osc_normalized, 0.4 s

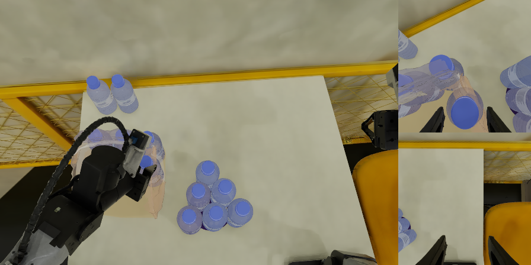R 273 -353 307, 46 0 -89, 0 -100 0, 51. L 278 130 158, 58 -38 -72, -55 -83 -1, 51. Camera 68 14 821, 39 -3 -92, -7 -100 0

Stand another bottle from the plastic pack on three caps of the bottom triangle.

[0.000, 0.000, 0.000, 0.000, 0.000, 0.000, -0.11, 0.031, -0.019, -0.052, 0.000, 0.000, 0.000, -0.12]
